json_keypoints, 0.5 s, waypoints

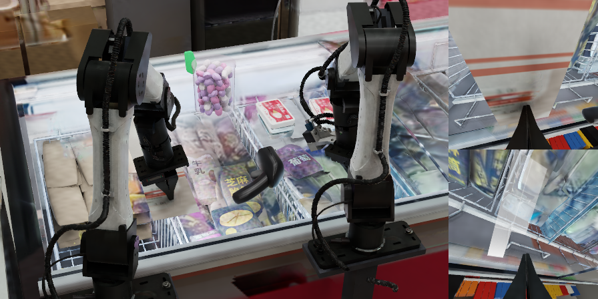R 234 -324 407, -5 -17 -98, 54 -84 12, 0. L 282 66 412, -3 -17 -99, -2 -99 17, 0. Camera -874 312 1351, 78 -25 -58, -30 -95 0
{"right": {"points": [239.7, -303.7, 525.4, 228.1, -316.0, 406.2, 238.9, -332.8, 408.5]}, "left": {"points": [285.4, 86.3, 530.1, 281.6, 56.1, 413.6, 282.0, 75.8, 410.1]}}

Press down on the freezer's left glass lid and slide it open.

{"right": {"points": [237.1, -356.1, 500.8, 223.2, -366.5, 381.7, 234.8, -382.8, 383.4]}, "left": {"points": [276.4, 29.6, 491.4, 267.0, 3.1, 374.3, 266.8, 23.0, 371.6]}}
